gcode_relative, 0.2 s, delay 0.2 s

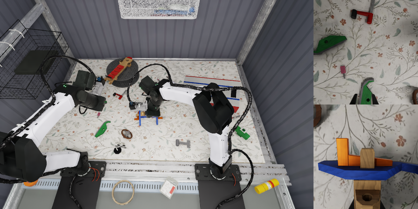R 267 18 52, 2 31 -95, 99 10 6, 22. L 269 244 133, 41 -11 -91, -26 -96 0, 17. Camera -189 -47 818, 56 3 -83, 3 -100 -1

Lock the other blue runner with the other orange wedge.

T1 G91 G1 X0.3 Y0.5 Z1.5 A0.2 B-0.2 C-0.1 S0.0
T2 G91 G1 X0.0 Y0.0 Z0.0 A-0.1 B0.0 C0.2 S17.4
